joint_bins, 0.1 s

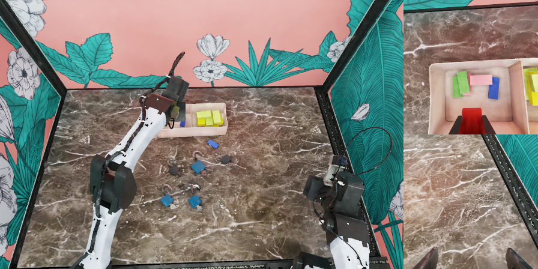R joints -16 46 31 -27 1 0, 257 -384 138, 71 -23 -67, -30 -95 0, 68. L joints -29 137 130 -54 -17 -21, 542 95 120, 54 6 -84, 1 -100 -7, 18. Camera -10 3 920, 49 -2 -87, -3 -100 0

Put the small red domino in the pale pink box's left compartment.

128 128 128 128 128 128 192 130 136 135 130 129 130 9
